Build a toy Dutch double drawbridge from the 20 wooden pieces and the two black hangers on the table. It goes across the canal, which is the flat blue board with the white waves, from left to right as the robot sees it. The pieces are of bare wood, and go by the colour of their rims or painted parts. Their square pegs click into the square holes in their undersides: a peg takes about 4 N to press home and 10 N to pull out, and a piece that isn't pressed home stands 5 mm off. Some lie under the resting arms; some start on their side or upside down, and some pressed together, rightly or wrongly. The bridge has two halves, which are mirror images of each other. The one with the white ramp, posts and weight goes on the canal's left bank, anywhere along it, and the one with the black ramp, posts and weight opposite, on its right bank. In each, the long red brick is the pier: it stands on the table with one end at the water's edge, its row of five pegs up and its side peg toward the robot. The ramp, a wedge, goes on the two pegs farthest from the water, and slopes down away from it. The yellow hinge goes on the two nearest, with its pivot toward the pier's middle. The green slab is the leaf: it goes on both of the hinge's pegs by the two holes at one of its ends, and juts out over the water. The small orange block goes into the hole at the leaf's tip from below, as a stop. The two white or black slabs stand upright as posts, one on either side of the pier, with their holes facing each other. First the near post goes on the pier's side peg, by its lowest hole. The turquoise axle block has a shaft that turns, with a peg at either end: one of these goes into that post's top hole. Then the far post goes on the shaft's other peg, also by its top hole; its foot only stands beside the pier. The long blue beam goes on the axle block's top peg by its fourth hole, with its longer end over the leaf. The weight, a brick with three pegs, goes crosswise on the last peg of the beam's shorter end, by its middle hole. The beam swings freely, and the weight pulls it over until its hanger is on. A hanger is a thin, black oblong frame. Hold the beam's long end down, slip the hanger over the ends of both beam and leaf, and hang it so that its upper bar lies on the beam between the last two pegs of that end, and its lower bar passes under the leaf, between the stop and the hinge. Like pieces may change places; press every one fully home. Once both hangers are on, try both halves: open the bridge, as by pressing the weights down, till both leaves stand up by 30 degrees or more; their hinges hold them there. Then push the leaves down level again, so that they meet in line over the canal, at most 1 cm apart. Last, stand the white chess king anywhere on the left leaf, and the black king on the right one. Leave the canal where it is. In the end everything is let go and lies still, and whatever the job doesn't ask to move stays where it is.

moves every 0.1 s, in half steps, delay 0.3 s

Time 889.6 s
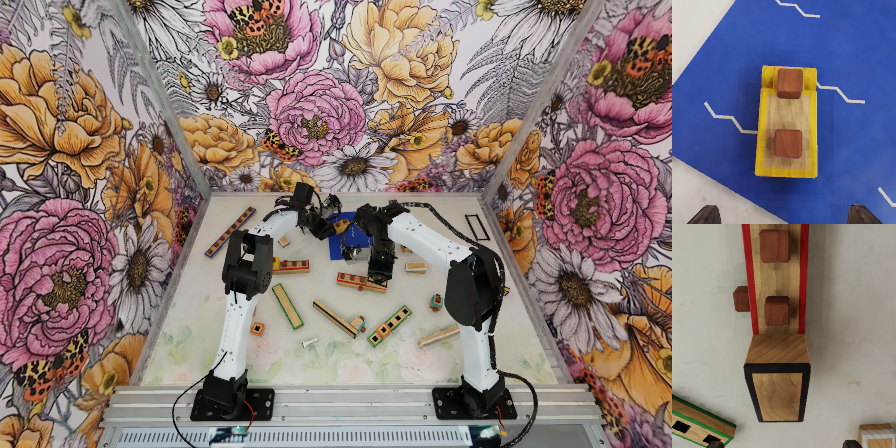C550 R537697362506600498520501598056 L500708418556575534555497416059

R499488499 L508494503503506494500
R499488499 L508494503503506494500
R499488499 L508494503503506494500
R500490497 L508494503503506494500
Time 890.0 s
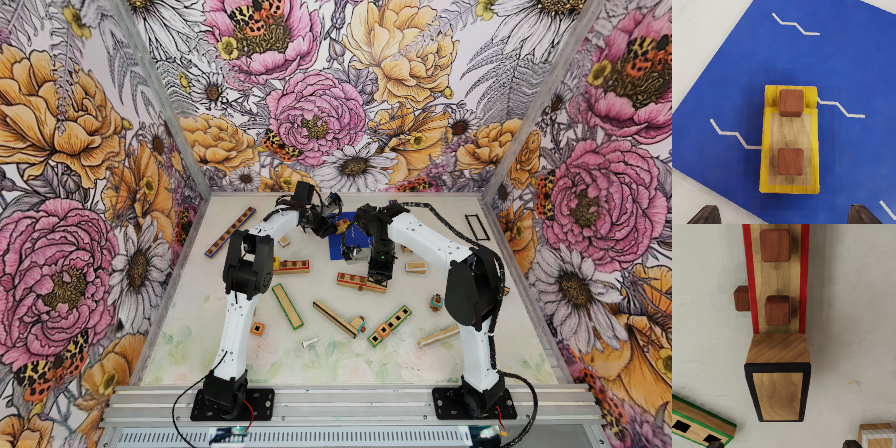C550 R537697362506600498520501598056 L501706419557574536554499416059

R500494497 L508494503503506494500
R500494497 L508494503501506496500
R500494497 L506494503501504496500
R500494497 L504498501
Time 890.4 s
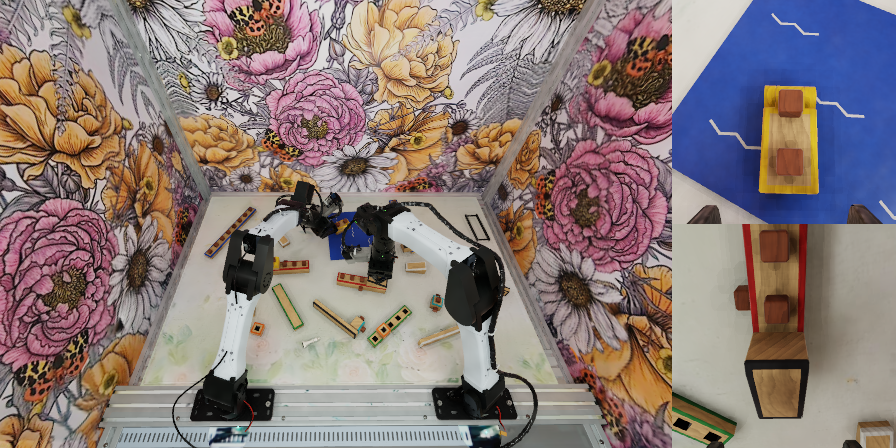C550 R537697362506600498520501598056 L501706419558573536554498416059

R500494497 L501506499
R499494499 L501506499
R499494499 L501506499
R499494499 L501506499
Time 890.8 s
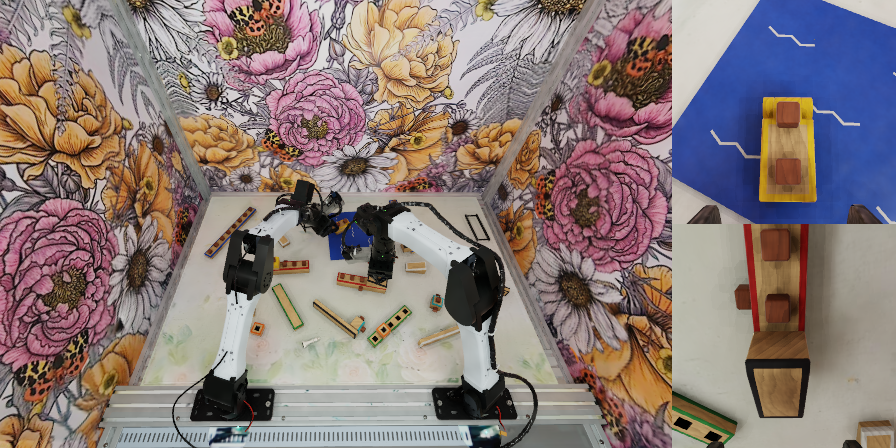C550 R537697362506600497520501598056 L502705419560572536553499415059

R499494499 L501506499
R499494499 L501506499
R499494499 L501506499
R497494500
R497496500
R497496500
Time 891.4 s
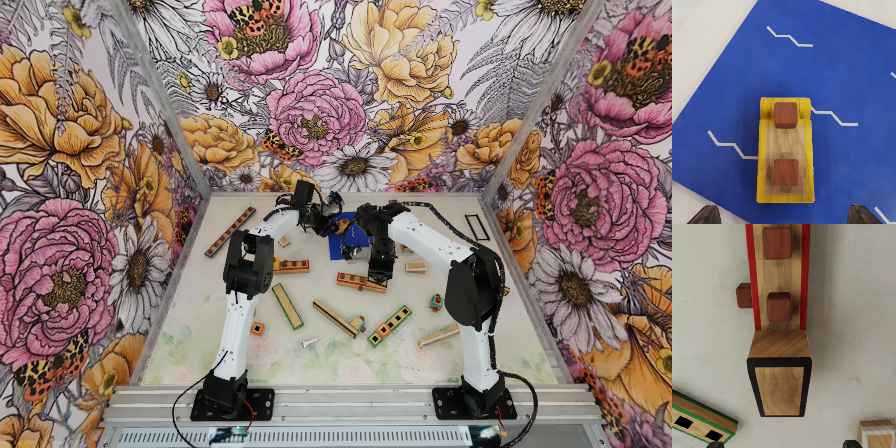C550 R537697362506600497520502598056 L502705419560572535552498415059

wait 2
L514510509
L528516514
L532518518
L532520513
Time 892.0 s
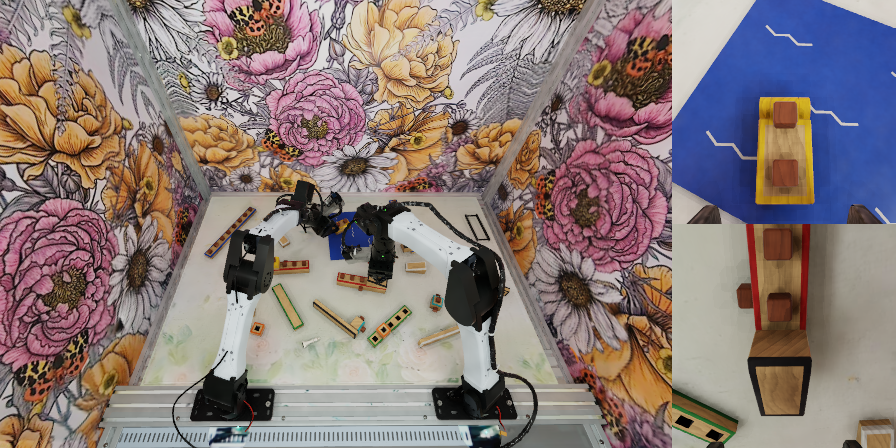C550 R537696362506600498520501598056 L502706419560572535552498415059

L527514510
L517510509
L510510510
L506506509497496503500
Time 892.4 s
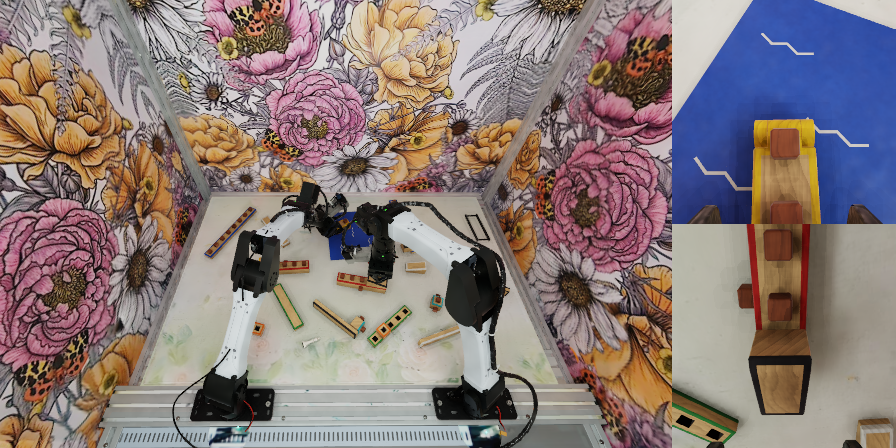C550 R537696362506600498520501598056 L507710422561571534550499413059

L507506510
L508508506497496503500
L510514501494496503500
L507514499494494503500
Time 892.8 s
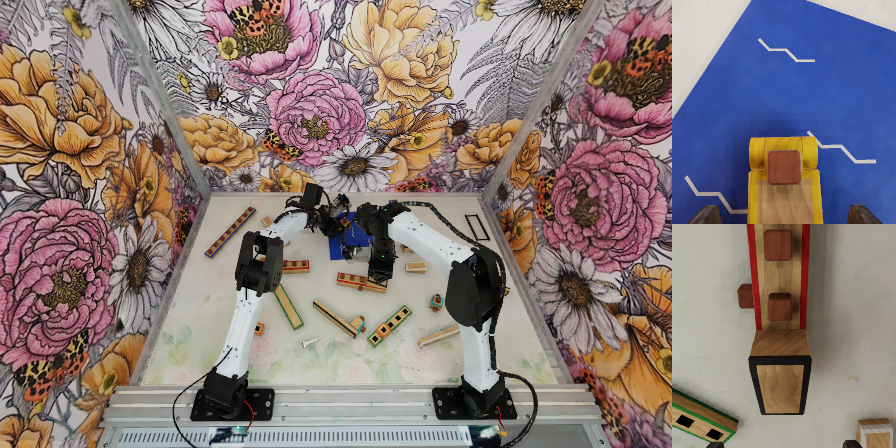C550 R537696362506600498520501598056 L509711424562571535550499413059

L504510499494494503500
L500504497494494503500
L499502499496494504500
L499502499496494504500
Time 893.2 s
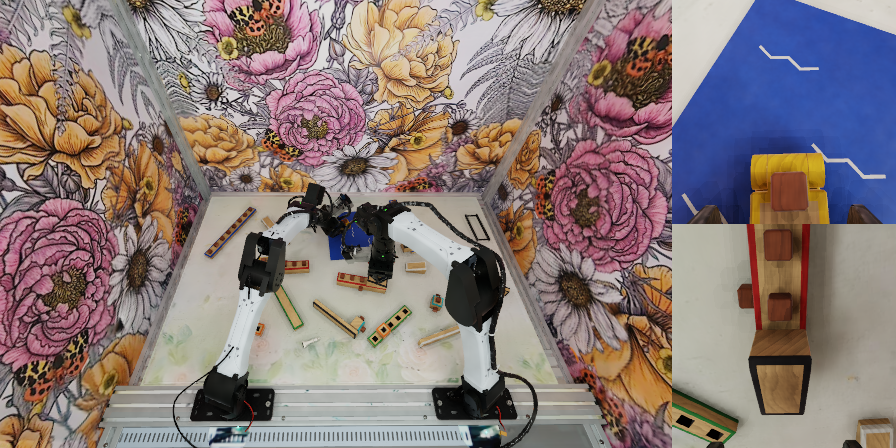C550 R537696362506600498520501598056 L511713424562571534549499413059

L497504497496494504500
L497504497496494504500
L497504497496494504500
L497504497496494504500
L497504497496494504500
L497504497496494504500
L497504497496496504500
L496502499
L496500501
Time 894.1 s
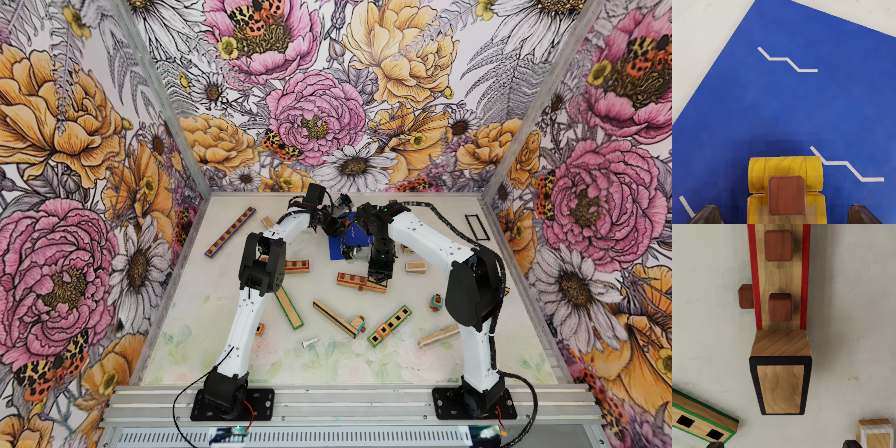C550 R537696362505600498520501598056 L511713424562571534550498413059

L497500503
L497502503
L496504501
L496502501
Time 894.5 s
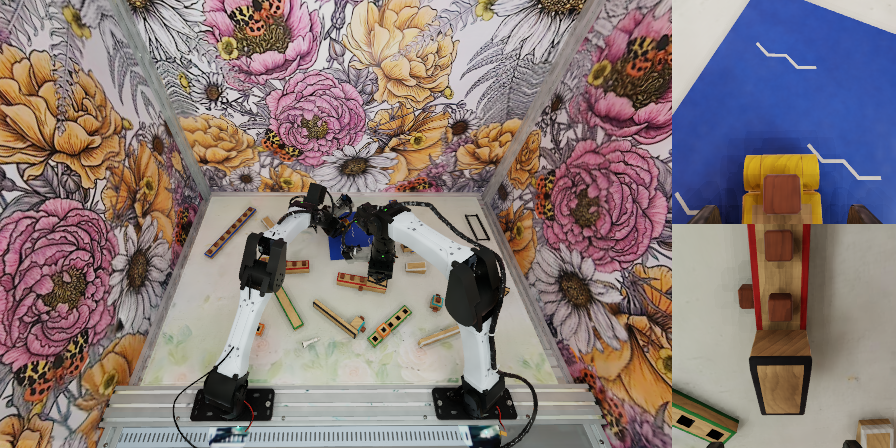C550 R537696362505600498520501598056 L511712424561572534551498414059

L496502501
L496502501
L496502501
L496502501
L496502501
hold
L499502501500498500460
L499502501500498500460
L499502501500498500461
L500500500500500500470
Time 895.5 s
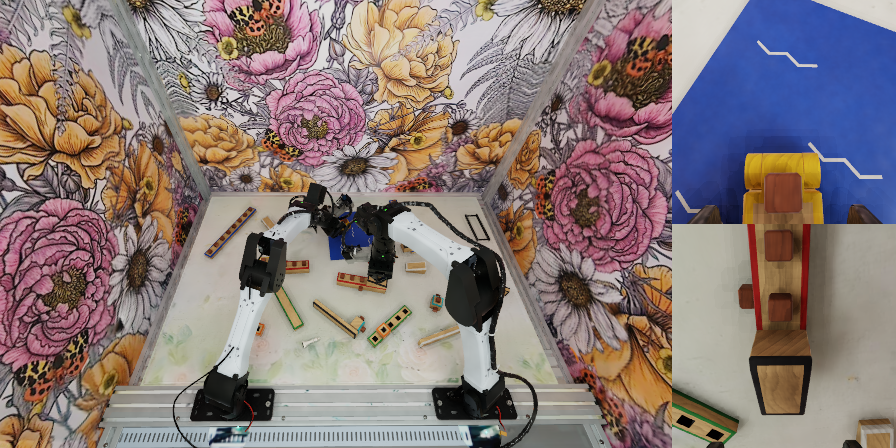C550 R537696362505600498520501598056 L510713424560572534551498414040

L500500500500500500470
L500500500500500500470
hold
hold
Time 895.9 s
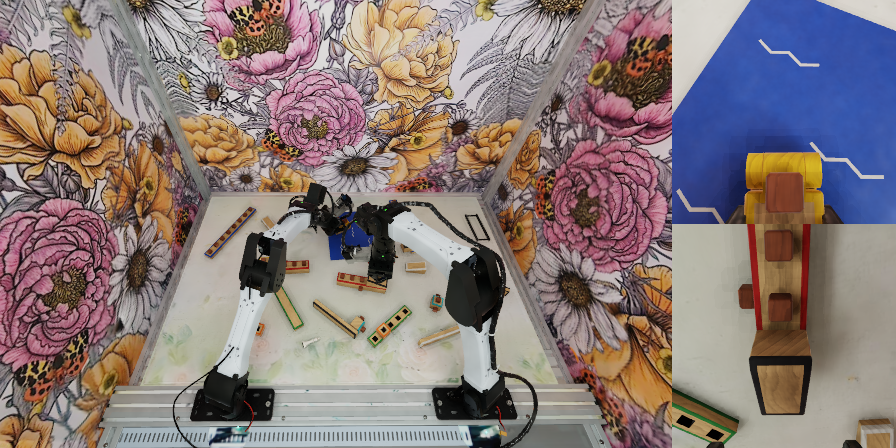C550 R537696362505600498520501598056 L510713424560572534551498414031

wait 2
R500470503 L500484503
R499440504501502501500 L500468503
R524422513508522506500 L503436486500506500490
R555426513514540509500 L504412467501512501490
R589444507518560513500 L504400425500526503490
R610452514525574517500 L509374393503540503490
R609466519531578523500 L515358364508552500490
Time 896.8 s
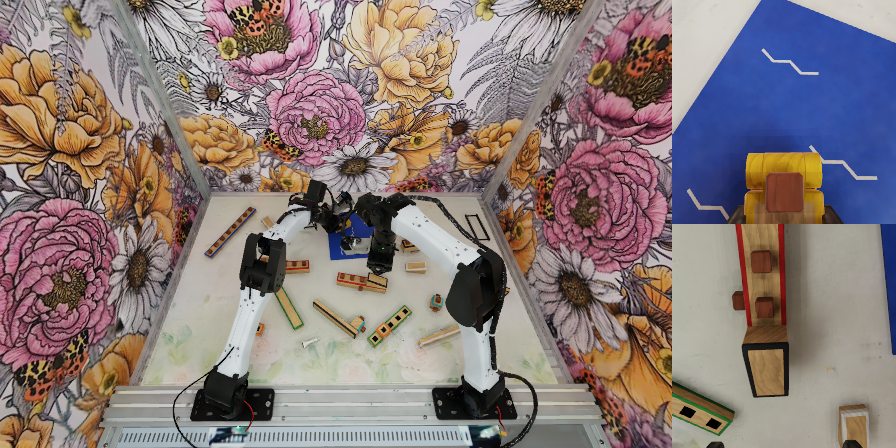C550 R537686364501600504526496597056 L510710423559574532551496414031

R598476524537578526500 L519360349510560496490
R582488526535570524500 L519398335507564493490
R569492527534564523500 L516434329503568492490
R540494531525542517500 L515474330500568489490
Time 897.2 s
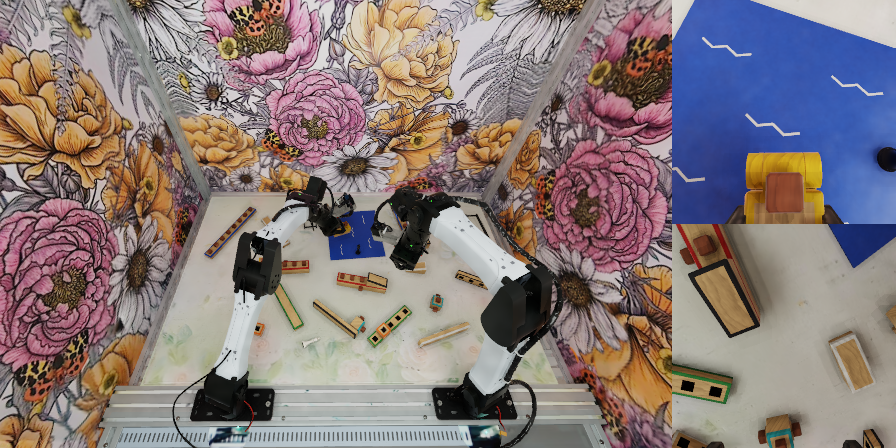C550 R556678362496599516560489579056 L510698407560577521536497407031

R517498531518526510500 L516490337501568484490
R501502530511512506500 L516496357503560483490
R501508521506508503500 L514494376506554480490
R503508517504506501500 L513496414507540479490
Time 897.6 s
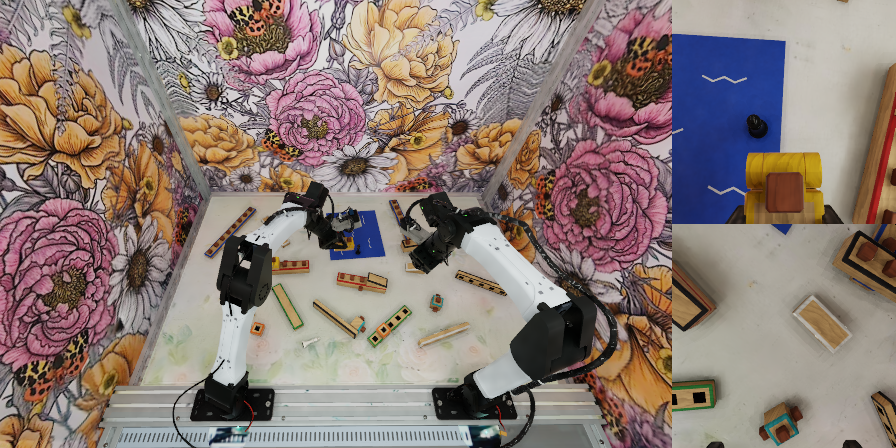C550 R565676363494595529578487561056 L512696383563577500507494400031

R503508514 L511500443509528480490
R503508514 L511488472509518480490
R503508514 L511476483509512483490
R503508514 L511472483506510486490
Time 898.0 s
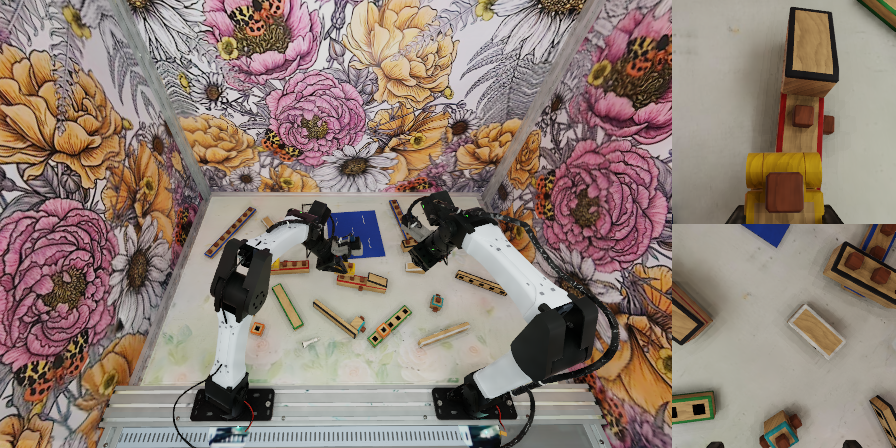C550 R564676364493595530580487559056 L512702369564576486487493401031

R503508514 L509472480503508486490
R504508513 L509472480501508487490
R504508510 L507472479500506489490
R504506507 L506472480500506489490
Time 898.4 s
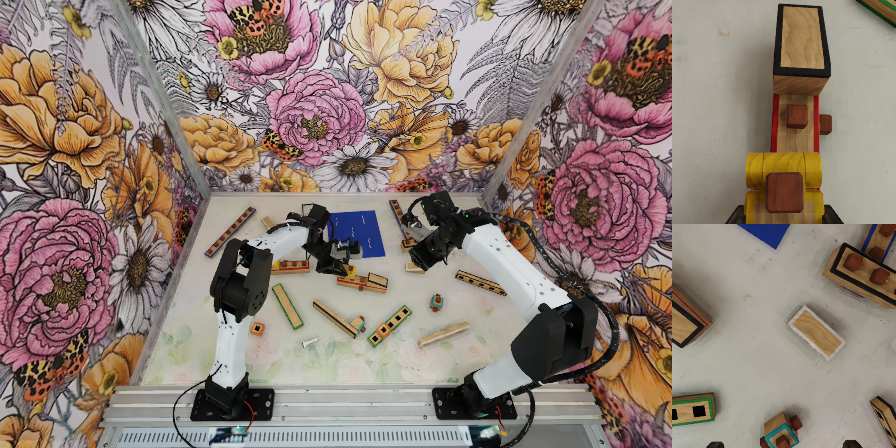C550 R564676364493595531580487558056 L513702369565575487485496401031

R506506506 L506472480500506489490
R506506506 L506472480500506489490
R507506504 L506472480500506489490
R506506503 L506472480500506489490
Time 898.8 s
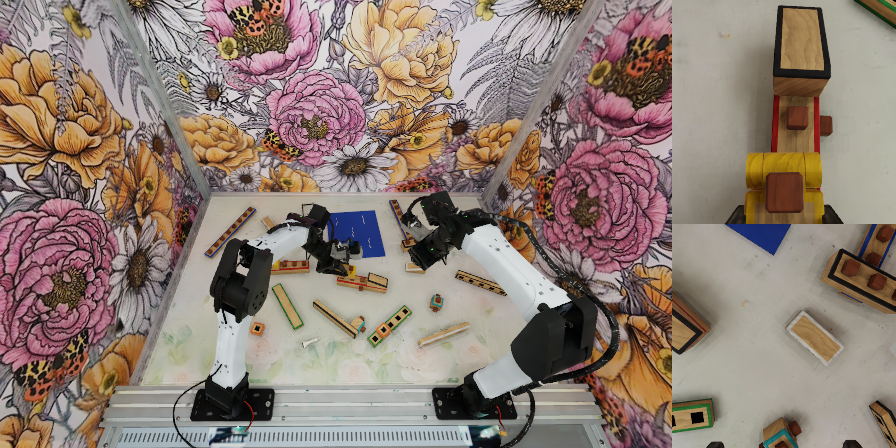C550 R564676365492594532580487558056 L513703369566574487484496401031

R506506503 L506472483501506490490
R506506503 L506474489501504493490
R506506503 L504484493
R506506503 L503494494
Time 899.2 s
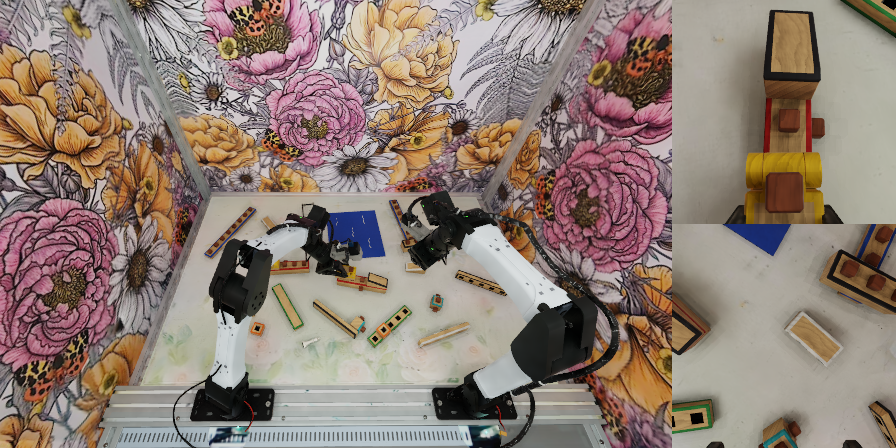C550 R564676365492594532580487558056 L513701367567573486483497402031

R506506503 L501496493
R503506503 L500496494
R501506501 L500496494
R500504503 L500496494
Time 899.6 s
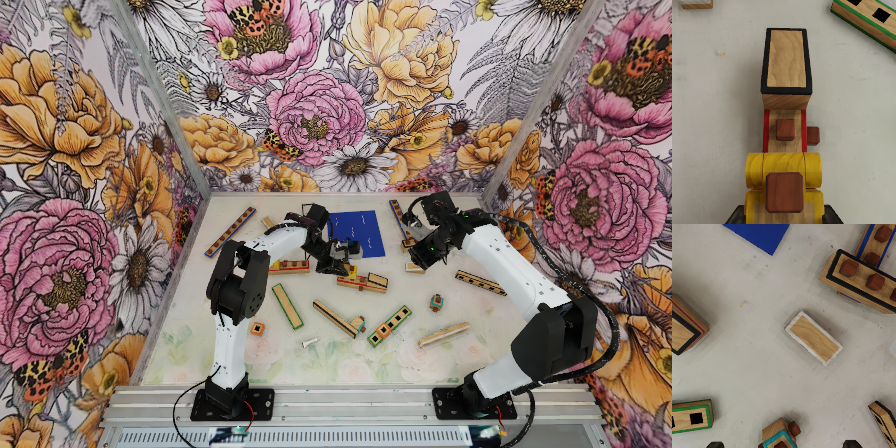C550 R565676365493594532581487558056 L513699367568572486482498402031

R499504501 L501496496
R499504501 L501496496
L501496496
L501496496
L501496496
L501496496
L501496496
L501496496
L500498497
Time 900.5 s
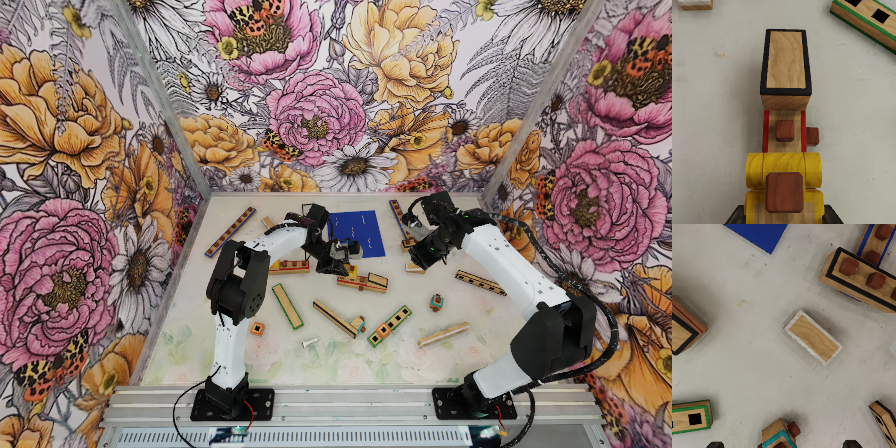C550 R565677365493595532581487558056 L513699367568572486482498402031

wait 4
L501504499
L504510499501504501490
L504512499
L504514499
L504518501
L503518500
L501518501
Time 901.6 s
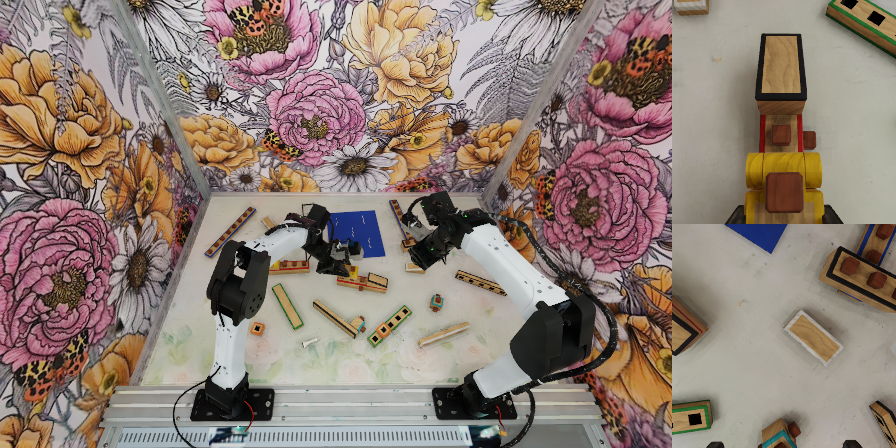C550 R565677365493595532581487558056 L514699366569571485480499402031

L501516501
L501514504
L501514504
L501514504
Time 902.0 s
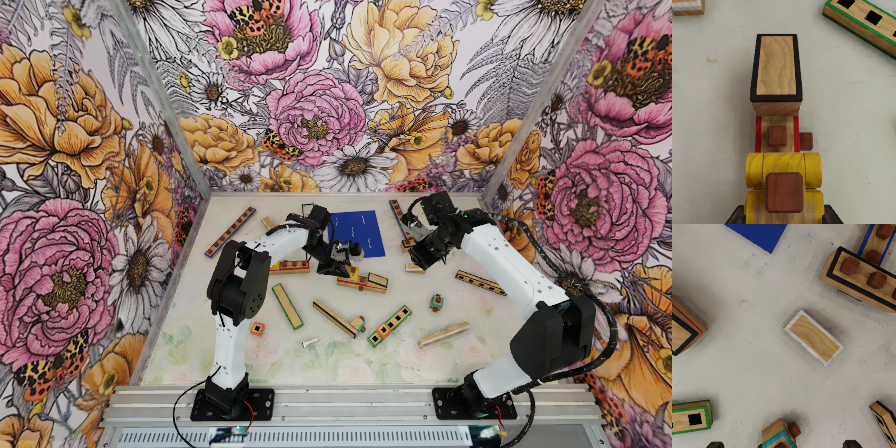C550 R565677365493595532581487558056 L514699366568571485480498402031

L501514504
L501514504
L501514504
L501514504
L500514503
L500514503
L499512501
L499512501
L499510501
L499510501
